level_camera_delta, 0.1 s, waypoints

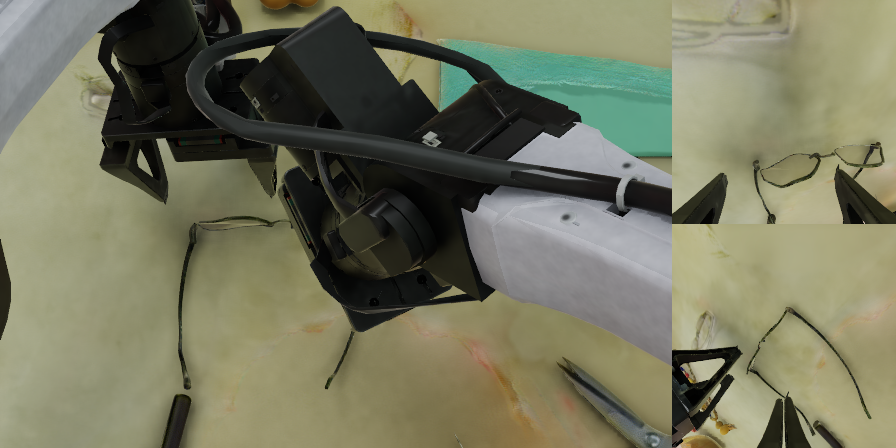R 1 602 338, -19 90 39, 43 43 -79, 0. L -89 654 419, 18 98 -13, 98 -18 -5, 76. Camera 700, 0 86 51, 100 0 0

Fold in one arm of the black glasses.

R500499500501498500500 L504509488495501501499
